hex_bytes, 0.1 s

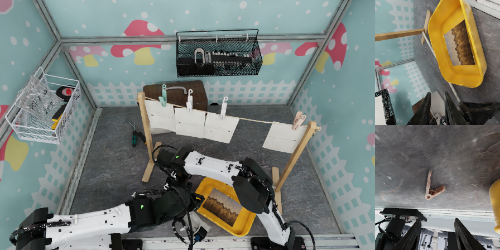R -54 857 274, -21 91 -36, 97 14 -21, 51. L 42 752 243, 69 60 41, -54 80 -27, 22. Camera 930, 0 79 61, 100 0 0

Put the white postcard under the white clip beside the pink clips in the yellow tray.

7F182274C8C288867E72E7F77A37488308288C8AE2
